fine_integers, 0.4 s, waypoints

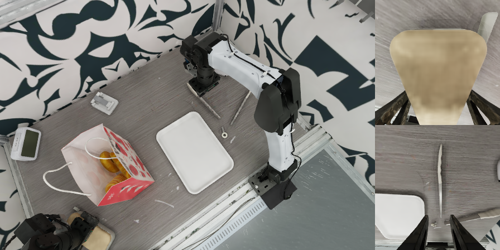R 416 -255 105, -2 -1 -100, 9 -100 1, 39. L 215 387 25, -2 1 -100, 47 -88 -1, 91. Camera 149 -10 747, 27 -17 -95, -55 -83 -1
41613,-25504,10516,31300,1344,-383,3942,21476,38653,2520,-30362,-7625,214,9115

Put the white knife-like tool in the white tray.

41588,-25509,10491,31298,1343,-399,3960,21367,38635,2455,-30360,-7616,234,5576
